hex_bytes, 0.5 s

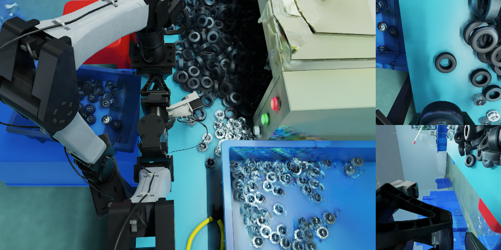R -77 630 384, -2 1 100, -1 100 -1, 53. L -78 629 400, 0 100 -1, 100 0 3, 38. Camera 744, 0 92 38, 100 0 0

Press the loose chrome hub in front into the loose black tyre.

7F77F588D8008008006F8800800800800800800B6A
